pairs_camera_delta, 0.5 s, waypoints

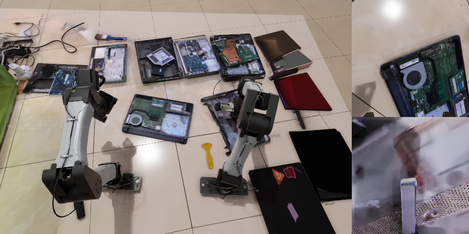R 303 5 995, 0 52 85, 17 -84 52, 7. L -279 -33 798, -1 11 99, 46 -88 10, 59. Camera 882, 0 -50 -87

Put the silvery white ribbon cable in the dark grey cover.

R: position x=+1 y=-1 z=+0 rotation rx=+0.2 ry=+0.3 rz=-0.2 grip=+16 | L: position x=+0 y=+0 z=+0 rotation rx=-0.1 ry=+0.0 rz=+0.1 grip=+1
